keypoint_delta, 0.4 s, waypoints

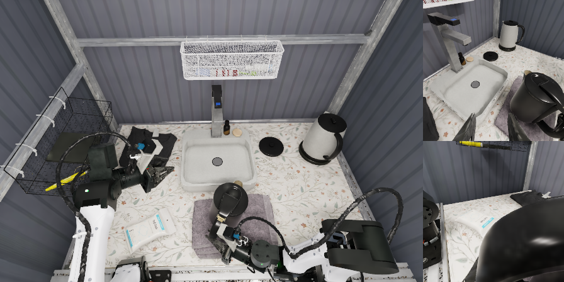R -11 750 234, -88 8 46, 46 -1 89, 19. L -137 565 379, 76 35 54, 59 -2 -81, 37. Camera 888, -1 77 64, 100 1 0

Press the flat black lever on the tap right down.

R502427521510523513492523480 L500500500497500504503500496
